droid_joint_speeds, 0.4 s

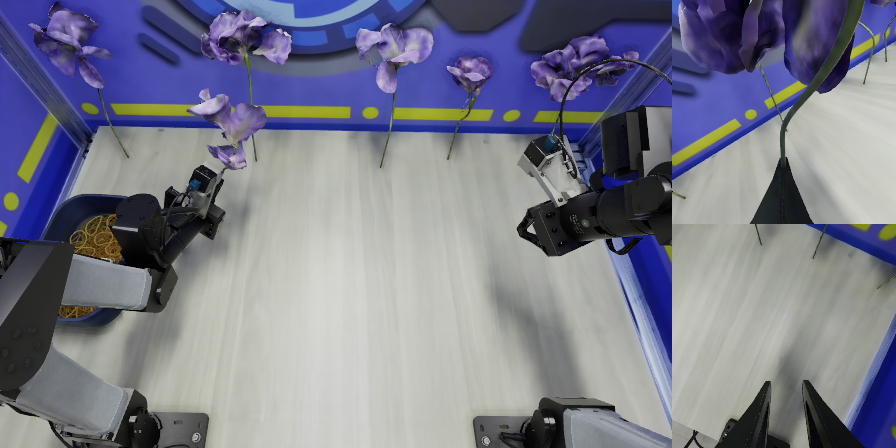R joints -1 71 69 -65 -10 -23, 275 -283 197, 38 17 -91, 42 -91 0, 33. L joints -5 99 25 62 17 24, 409 228 109, 91 -36 -21, -41 -84 -34, 0. Camera -11 5 702, 50 1 -87, 1 -100 0

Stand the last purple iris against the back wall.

[0.00, 0.00, 0.00, 0.00, 0.00, 0.00, 0.63, 0.01, 0.54, 0.29, 0.54, -0.51, -0.37, 1.00]
